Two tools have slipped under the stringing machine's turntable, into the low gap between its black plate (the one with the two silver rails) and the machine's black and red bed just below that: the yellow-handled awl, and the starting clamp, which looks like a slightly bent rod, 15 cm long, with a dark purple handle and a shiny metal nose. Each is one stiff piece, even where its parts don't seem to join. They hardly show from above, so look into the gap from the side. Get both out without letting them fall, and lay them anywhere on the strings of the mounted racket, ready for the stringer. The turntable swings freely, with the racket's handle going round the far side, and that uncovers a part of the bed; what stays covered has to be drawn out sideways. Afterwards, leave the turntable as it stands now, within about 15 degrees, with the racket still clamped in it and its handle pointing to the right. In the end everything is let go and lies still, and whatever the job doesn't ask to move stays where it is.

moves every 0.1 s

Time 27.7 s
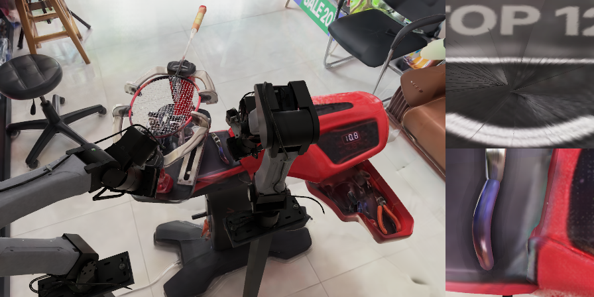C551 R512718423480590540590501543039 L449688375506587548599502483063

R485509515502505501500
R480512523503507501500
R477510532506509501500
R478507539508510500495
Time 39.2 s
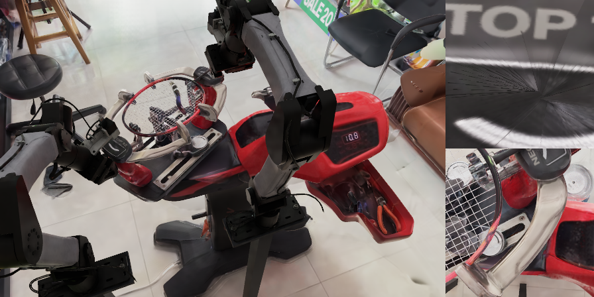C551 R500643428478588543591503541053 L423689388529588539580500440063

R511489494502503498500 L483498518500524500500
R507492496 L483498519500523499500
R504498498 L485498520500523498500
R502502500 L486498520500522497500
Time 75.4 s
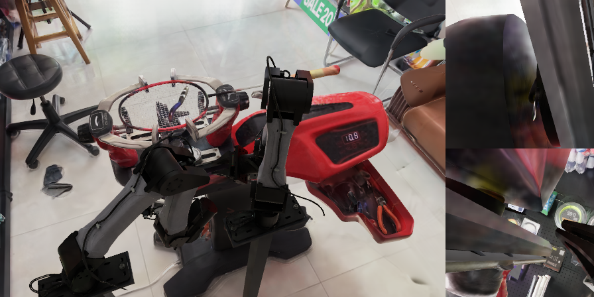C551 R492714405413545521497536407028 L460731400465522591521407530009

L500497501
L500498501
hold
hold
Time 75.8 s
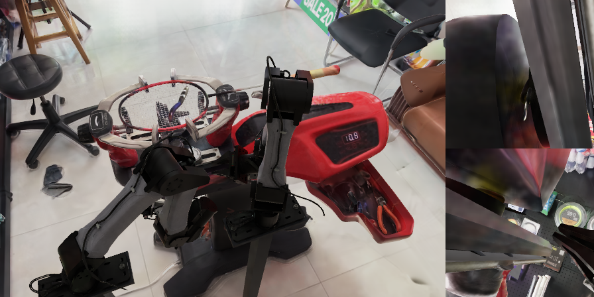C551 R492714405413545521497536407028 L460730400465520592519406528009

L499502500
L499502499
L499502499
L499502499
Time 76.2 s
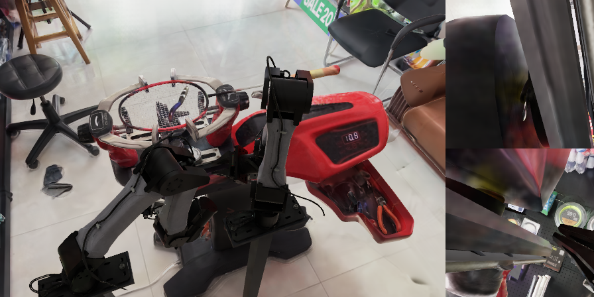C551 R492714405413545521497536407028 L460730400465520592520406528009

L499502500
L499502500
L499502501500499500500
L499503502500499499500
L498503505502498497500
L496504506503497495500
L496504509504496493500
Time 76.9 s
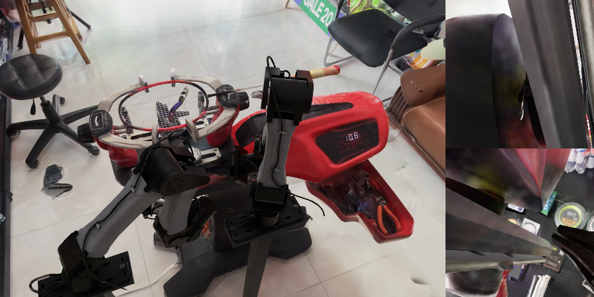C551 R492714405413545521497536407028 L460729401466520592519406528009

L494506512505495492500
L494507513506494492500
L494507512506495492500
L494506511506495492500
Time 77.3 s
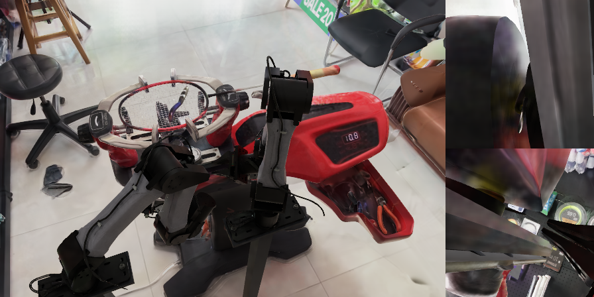C551 R492714405413545521497536407028 L459730404463518591512404524009

L494505510505495493500
L494505510505495494500
L494506510505495494500
L493507509504496494500
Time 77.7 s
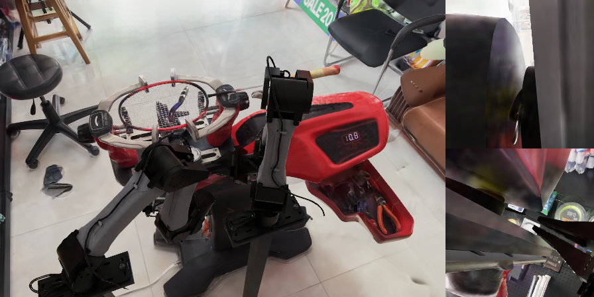C551 R492714405413545521497536407028 L459730406461516591506402520009

L493507508504496495500
L494506506503497496500
L495507505503497496500
L496506503502498497500
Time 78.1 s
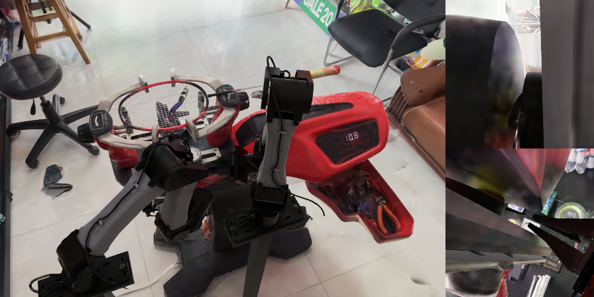C551 R492714405413545521497536407028 L458730408460515590502402517009

L496507503501498498500
L496507502
L496507502
L496506501
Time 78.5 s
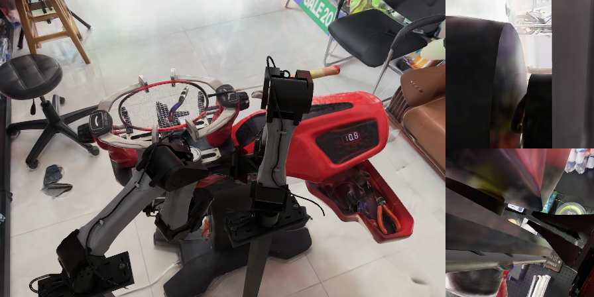C551 R492714405413545521497536407028 L457731409459515590502401517009

L497503501
hold
hold
hold
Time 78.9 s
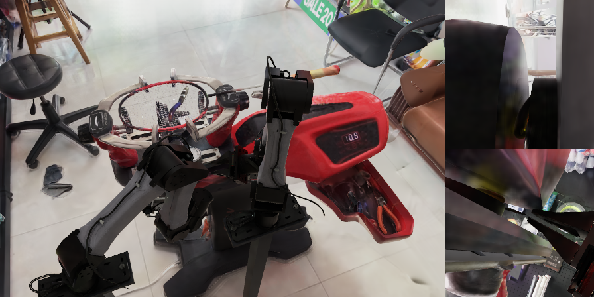C551 R492714405413545521497536407028 L457732409458515590500401517009

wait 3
L500500501
L499500502501499500500
L499500503
L498500505502498500500
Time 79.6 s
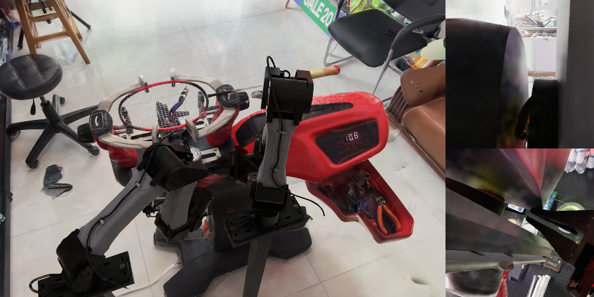C551 R492714405413545521497536407028 L457732409458514589499401515009

L498499505502497500500
L497499506502497500500
L497499505501497501500
L497500504501498501500
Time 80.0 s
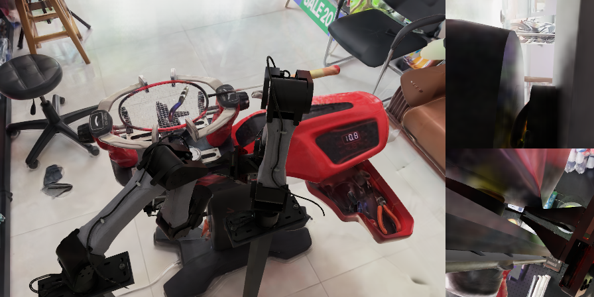C551 R492714405413545521497536407028 L456732411455513588496401512009

L498500504501498502500
L498500503
L498500502
L498500501498500503500
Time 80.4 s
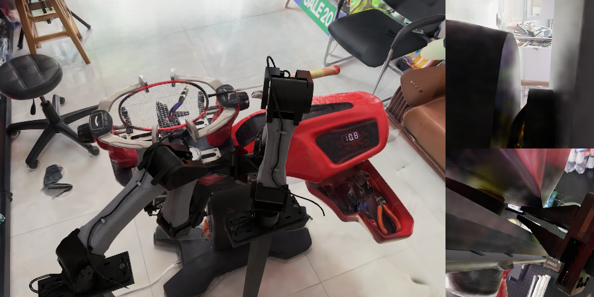C551 R492714405413545521497536407028 L456732412454511588495401510009

L499501501498500503500
hold
hold
hold
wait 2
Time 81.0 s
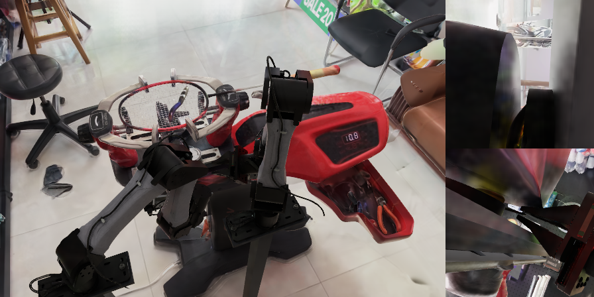C551 R492714405413545521497536407028 L456732412454511588496401510008

hold
hold
hold
hold
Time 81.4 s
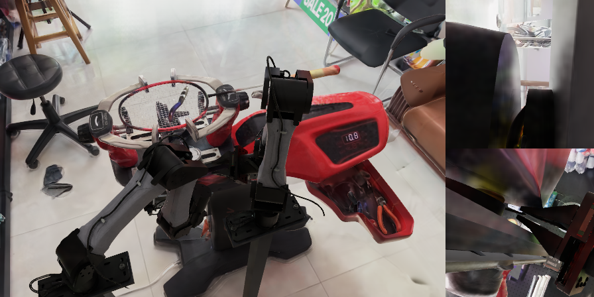C551 R492714405413545521497536407028 L456732412453511588497401511008

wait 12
L500500499
hold
L501500497
L502500496
L502500494499501501500
L503500493
L504500491498502502500
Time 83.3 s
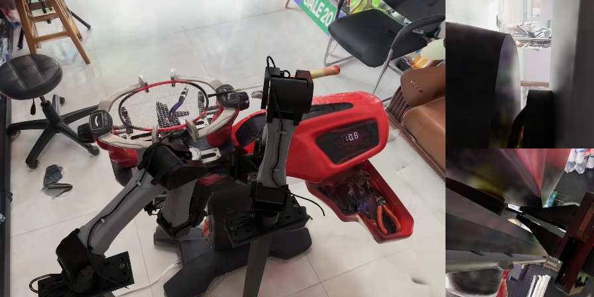C551 R492714405413546521497536407028 L456732412453511588496401510008

L505499490498502502500
L507499489498502503500
L507499488498502503500
L506499489498502503500
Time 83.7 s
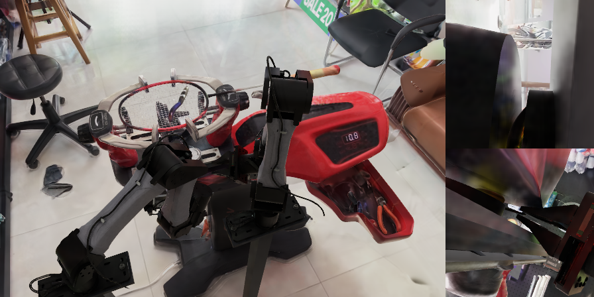C551 R492714405413546521497536407028 L456732412453511587497401511008

L506499488498502503500
L506499489499502502500
L506499489499503502500
L506499490499503502500
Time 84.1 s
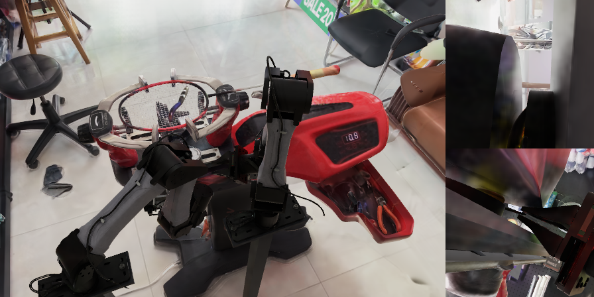C551 R492714405413546521497536407028 L456732412453512587497401512008

L506499490499503502500
L506498492
L505497497
L504497500
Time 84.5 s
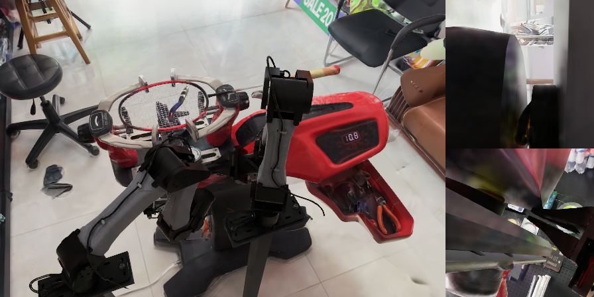C551 R492714405413546521497536407028 L456732409454512588501401514008

L503496502
L503496502
L503496502
L503497502
L503497502
L503497502
L502497502
L501498501
L501498501
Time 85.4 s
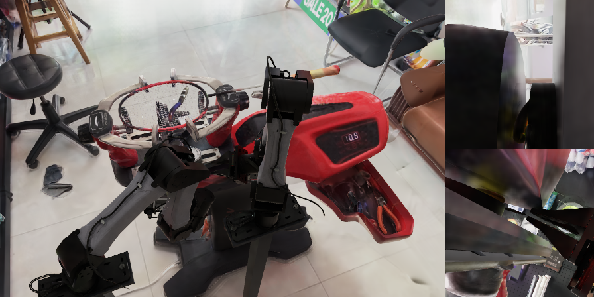C551 R492714405413546521497536407028 L457732409454512588501401514008

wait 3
L499498500
L499498501
L499498502
L499499503501499498500
L498499504
L496499505502498498500
L495500506502498498500
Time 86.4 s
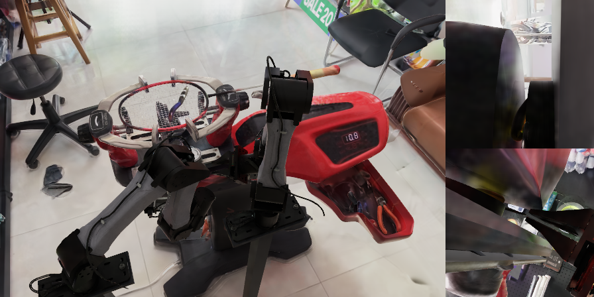C551 R492714405413546521497536407028 L457731409455512588501401514008

L495501507502498497500
L494501508502498497500
L494502509502498497500
L495502509502498497500
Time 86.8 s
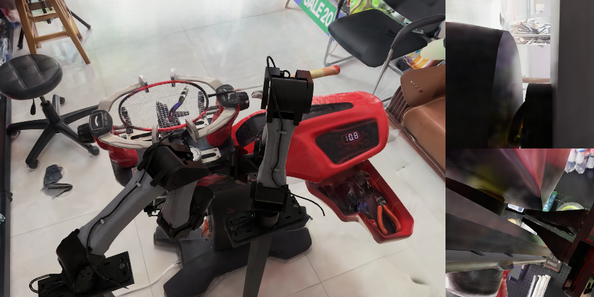C551 R492714405413546521497536407028 L457731411455512588499401513008

L495503508502498498500
L495503506502498498500
L495504505
L495504504502498498500
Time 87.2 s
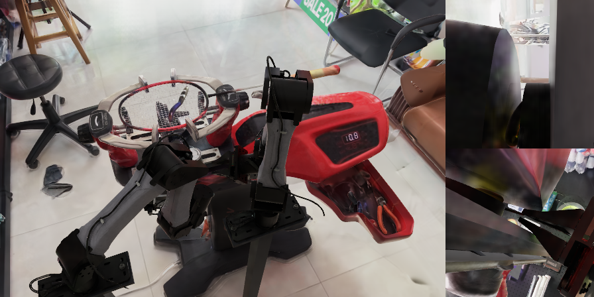C551 R492714405413546521497536407028 L457731411455512588499401513008

L495504504502498498500
L495504504502498498500
L495504504502498498500
L495503502502498498500
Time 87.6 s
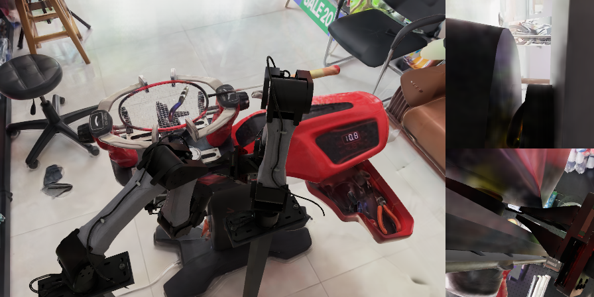C551 R492714405413546521497536407028 L456731413454512588498401512008

L496502500
L497501499
L497501498
L497501498
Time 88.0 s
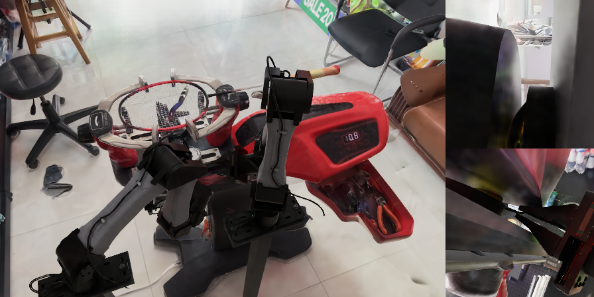C551 R492714405413546521497536407028 L456732413454511588497401511008

L497501499
L497501499
L497501499
L497501499
L497501499
L497501499
L497501499
L498501499
L498501499
L498501499
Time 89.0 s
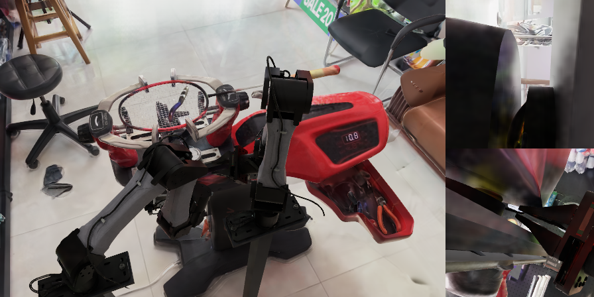C551 R492714405413546521497536407028 L456732413454511588496401511008

L498501499499499501493
L498501499499499501493
hold
L505502498
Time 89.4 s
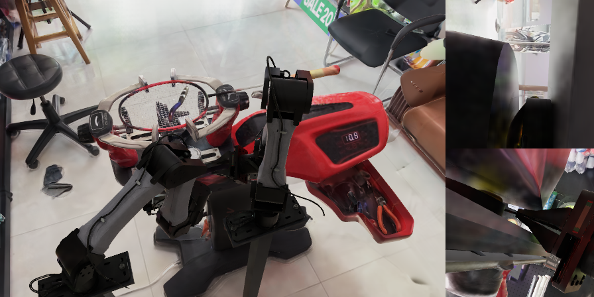C551 R492714405413546521497536407028 L454731413451511587496401510003

L505502498498503501500
L505501498498503501498
L504501499
L503501499
L504500500
L504500500
L505500501
L505500501
L504500501
L504500501
L504500501
L503500501
L502499501
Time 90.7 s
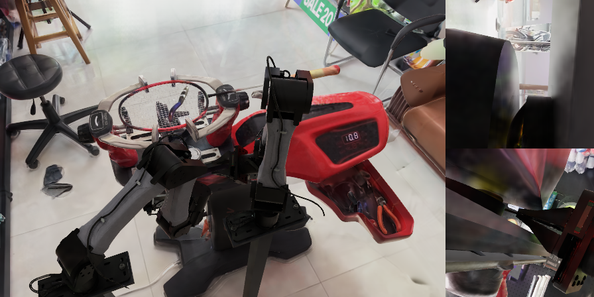C551 R492714405413546521497536407028 L455731413452511587496401510003

L502500501
hold
hold
hold
hold
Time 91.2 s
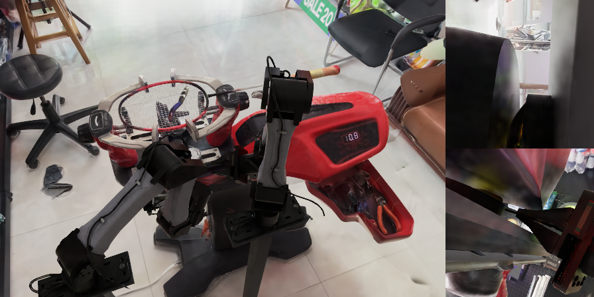C551 R492714405413546521497536407028 L455731413452511587496401510003

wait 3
L500500500
L500500499
L501500498
L502499497
L502499495
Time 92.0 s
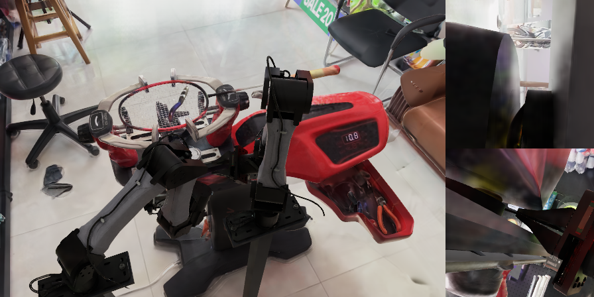C551 R492714405413546521497536407028 L456731413453511588497401511003

L501499493
L499499492501499500499
L498500492501499500499
L498500492500499501499
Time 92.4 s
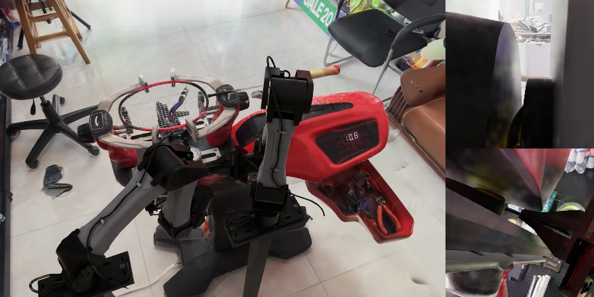C551 R492714405413546521497536407028 L458731411456512589497401512003

L498500492
L498500491500499502499
L497500491499499502499
L496500491499499503499
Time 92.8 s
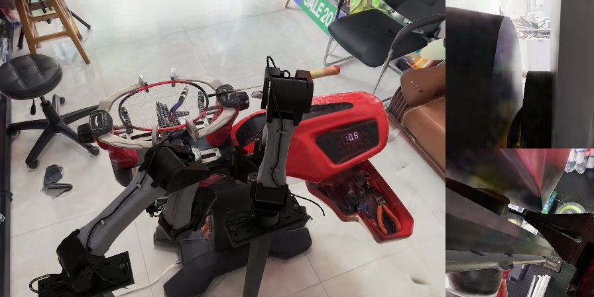C551 R492714405413546521497536407028 L459731410457512590499401513003

L496501491499499504499
L496501492499499504499
L496501492499499504499
L495501493499499504499
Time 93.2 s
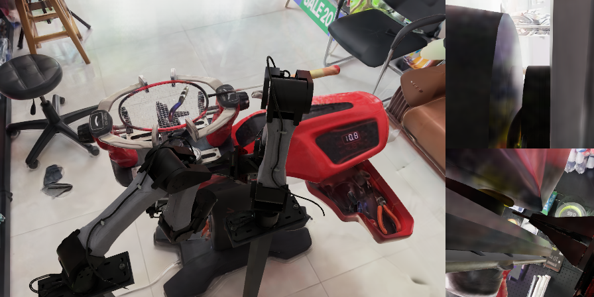C551 R492714405413546521497536407028 L460731408459513590501401514003

L495501494499498504499
L494501495499498503499
L494501495499498503499
L493502496499498503499
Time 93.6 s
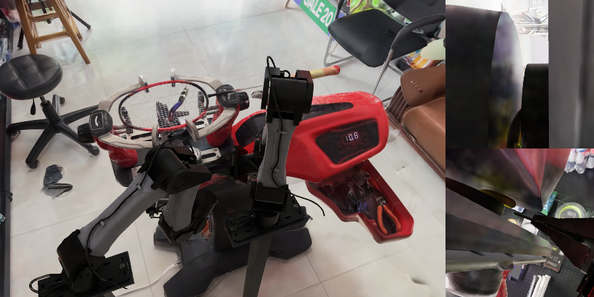C551 R492714405413546521497536407028 L460731408459513590502401515003

L493502496500497502499
L493502497500497502499
L493502497500497502499
L494502497500498502499
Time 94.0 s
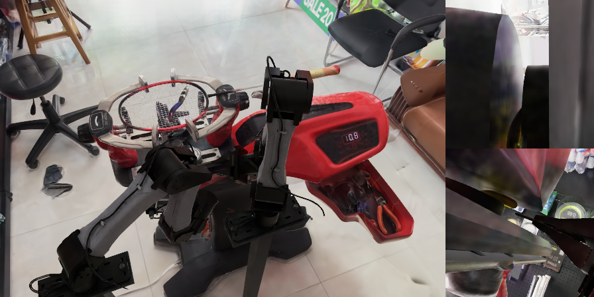C551 R492714405413546521497536407028 L460731407458513590502401515003

L495501498
L496501498
L497502499
L498501500
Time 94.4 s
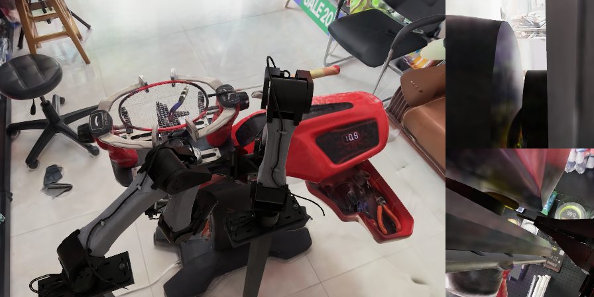C551 R492714405413546521497536407028 L459731407457512589503401515003

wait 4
L500501499
L500501498
L501502496499502500499
L501502494
L503502492499504500499
L506502492499505500499
L508502491499506499499
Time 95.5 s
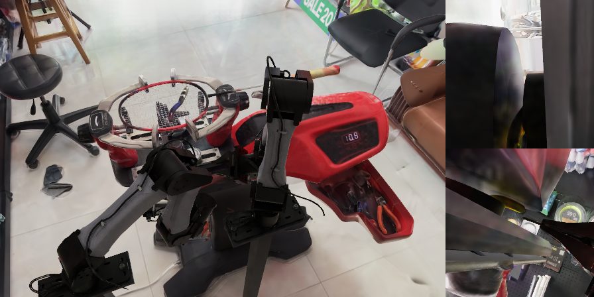C551 R492714405413546521497536407028 L458730404458512590505401515003

L510502491498507499499
L510502491498507498499
L511502492498508498499
L512502492498508498499
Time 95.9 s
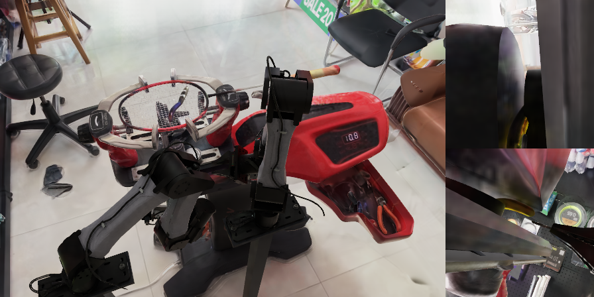C551 R492714405413546521497536407028 L458730402460512591507402516003

L513502493498508498499
L514502493497508499499
L514502493497508499499
L513502495497507499499
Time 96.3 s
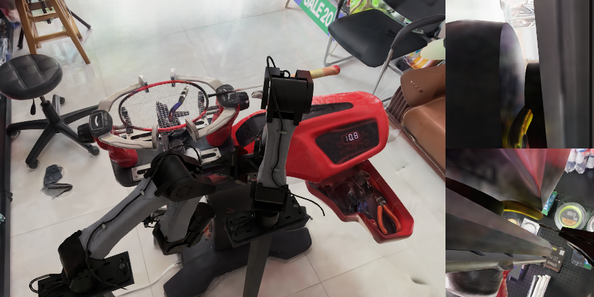C551 R492714405413546521497536407028 L459730399463512592509402516003

L513503495496507500499
L514503496496507500499
L513503496496507501499
L513503497496507501499
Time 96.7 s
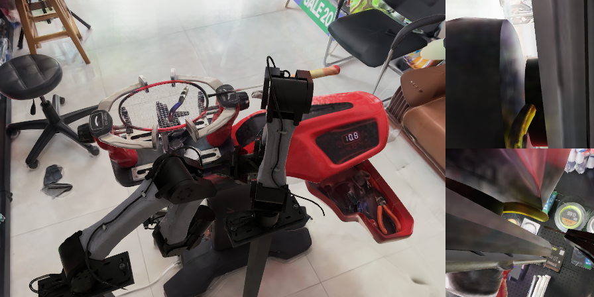C551 R492714405413546521497536407028 L460730397464512593511402516003

L512503498496506500499
L512503499496506500499
L512503500496506500499
L511503500496506500499
L511503500496506500499
L511503500496506500499
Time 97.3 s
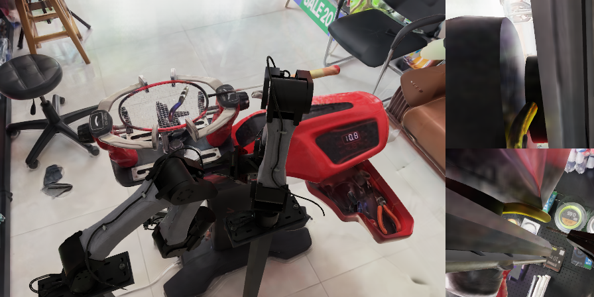C551 R492714405413546521497536407028 L460730397465512593512402517003

L510503501496505500499
L509503502497504499499
L507503502497503499499
L505504501498503499499
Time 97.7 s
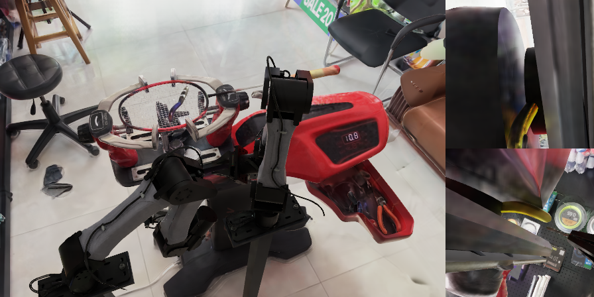C551 R492714405413546521497536407028 L462730397467514594512403519003

L503504501
L502504500
L502504500
L502504500
L502503500
L502503500
L502503500
L502503500
L502503500
L502503500
L502503500
L502504500
L501505500
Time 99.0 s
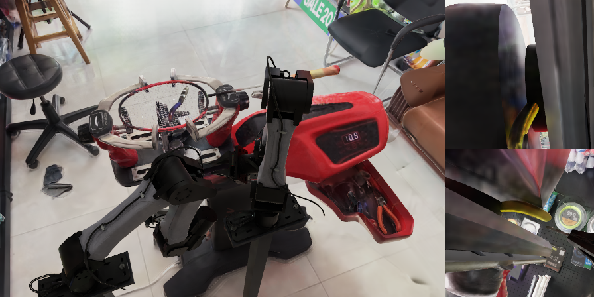C551 R492714405413546521497536407028 L462730397468514594512403519003

L501505500499501499535
L501505500499501499535
L497499500503497499523
L491491501507493497500
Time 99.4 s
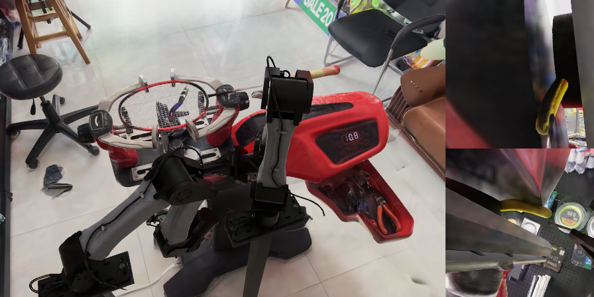C551 R492714405413546521497536407028 L466735396477523594517405527037

L489487502510491497500
L488486502510491497500
L489485502509491498500
L490484502508492501500
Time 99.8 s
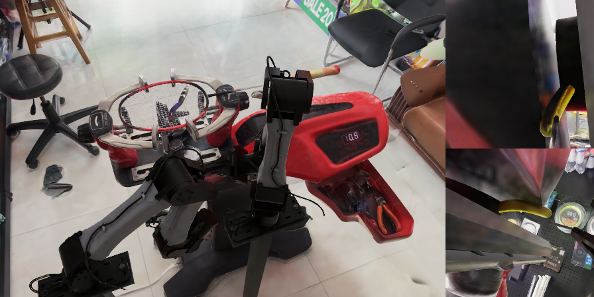C551 R492714405413546521497536407028 L465735396475522594517405527037

L492485503505495506500
L493486503501497511500
L495488503497499516500
L496488504495501520500
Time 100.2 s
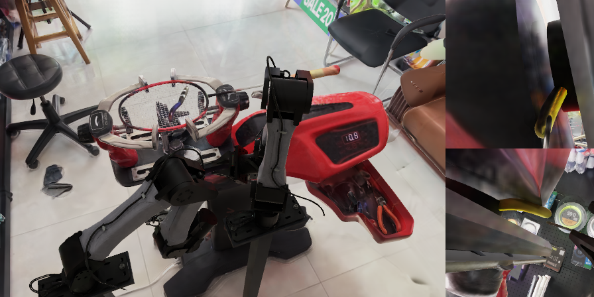C551 R492714405413546521497536407028 L464735396475521594524407527037

L496487505493502524500
L496487506491503526500
L497488506490504526500
L497490506489504527500
